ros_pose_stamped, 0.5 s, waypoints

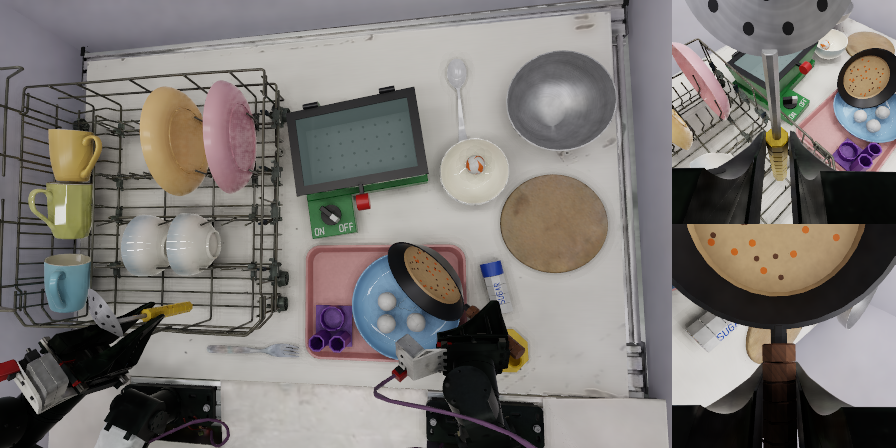R 205 -306 127, 75 3 -66, 66 3 75, 19. L 215 157 331, 70 -70 -13, -71 -71 -1, 16. Camera 288 -206 876, 8 19 -98, 0 -98 -19
right_pose: {position: {x: 0.2051, y: -0.3063, z: 0.1274}, orientation: {x: 0.630, y: 0.659, z: 0.296, w: 0.285}}
right_gripper: {position: 0.0191}
left_pose: {position: {x: 0.2146, y: 0.1574, z: 0.3314}, orientation: {x: 0.694, y: -0.289, z: 0.610, w: 0.250}}
left_gripper: {position: 0.0160}

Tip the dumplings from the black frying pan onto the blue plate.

right_pose: {position: {x: 0.2103, y: -0.3067, z: 0.1336}, orientation: {x: 0.632, y: 0.649, z: 0.306, w: 0.294}}
right_gripper: {position: 0.0000}
left_pose: {position: {x: 0.2152, y: 0.1582, z: 0.3312}, orientation: {x: 0.697, y: -0.288, z: 0.607, w: 0.250}}
left_gripper: {position: 0.0000}
